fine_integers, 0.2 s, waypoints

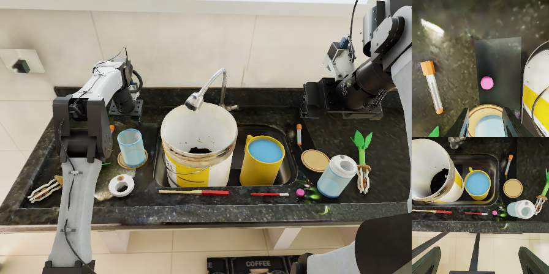R 276 -274 369, 47 2 -88, -1 -100 -2, 92. L 560 216 87, 24 -3 -97, -7 -100 2, 40. Camera -120 6 702, 70 -6 -71, -4 -100 4
27614,-27400,36875,-30280,182,-7593,9220,55990,21606,8748,30933,-1100,3746,4037

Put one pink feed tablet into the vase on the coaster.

27618,-27398,36894,-30277,187,-7605,9220,56124,21076,6996,31213,-779,3481,4066
